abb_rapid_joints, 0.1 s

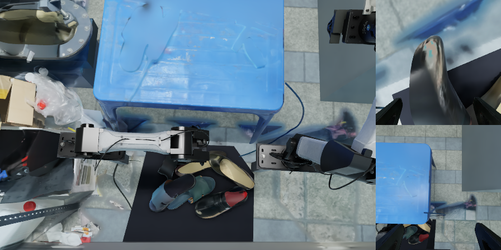R joints -12 76 98 -83 -6 -12, 276 -350 811, 49 1 -87, 3 -100 0, 92. L joints -87 189 84 13 -21 -61, 73 44 93, 35 4 -93, -41 -89 -20, 92. Camera -104 4 1455, 20 1 -98, 6 -100 0
T_ROB_R: MoveAbsJ [-11.9,76.3,98.4,-83.3,-6.3,-12.1], vmax, fine, tool0;
T_ROB_R: g_MoveTo 92.2;
T_ROB_L: MoveAbsJ [-87.0,189.0,84.4,13.3,-20.9,-60.7], vmax, fine, tool0;
T_ROB_L: g_MoveTo 92.2;

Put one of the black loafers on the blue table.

T_ROB_L: MoveAbsJ [-86.1,192.0,88.2,13.1,-19.9,-59.0], vmax, fine, tool0;
